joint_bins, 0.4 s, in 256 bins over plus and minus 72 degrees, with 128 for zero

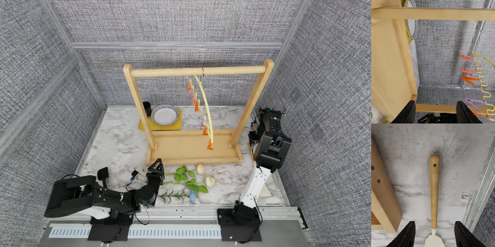R joints -23 124 106 -79 2 -22, 360 -461 82, -12 0 -99, -1 -100 0, 49. L joints -78 82 14 63 -69 -96, 207 76 166, 99 -16 -3, 3 2 100, 50. Camera -124 -51 892, 62 0 -78, 0 -100 0

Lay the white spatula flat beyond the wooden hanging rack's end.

128 128 128 128 128 128 137 128 128 128 128 128 128 139
